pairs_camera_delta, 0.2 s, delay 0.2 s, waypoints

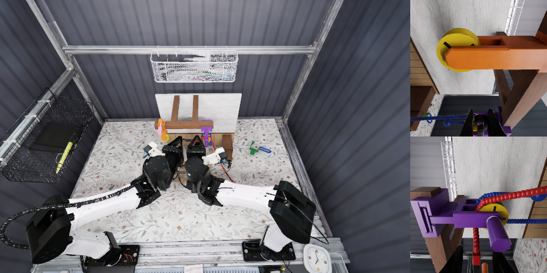R -31 18 753, 2 -77 64, 0 64 77, 32. L -99 16 754, 23 -75 62, -1 -64 -77, 13. Camera 891, 0 -64 -77

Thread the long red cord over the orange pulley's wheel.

R: position x=-3 y=-3 z=+1 rotation rx=+0.0 ry=-0.4 rz=-0.3 grip=+1 | L: rotation rx=-0.1 ry=-0.1 rz=+0.1 grip=-13
